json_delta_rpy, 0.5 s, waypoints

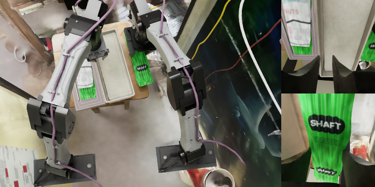R 411 -78 52, 9 19 -98, 15 -97 -18, 55. L 372 69 152, 18 -1 -98, 20 -98 5, 21. Camera 58 0 1028, 19 -7 -98, -10 -99 5

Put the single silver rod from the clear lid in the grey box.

{"right": {"position": {"x": -11.4, "y": 34.0, "z": 94.0}, "rotation": {"roll": -4.2, "pitch": -4.8, "yaw": 0.5}, "grip": 0.16}, "left": {"position": {"x": -12.4, "y": 86.2, "z": -5.0}, "rotation": {"roll": -6.5, "pitch": -1.4, "yaw": -0.9}}}
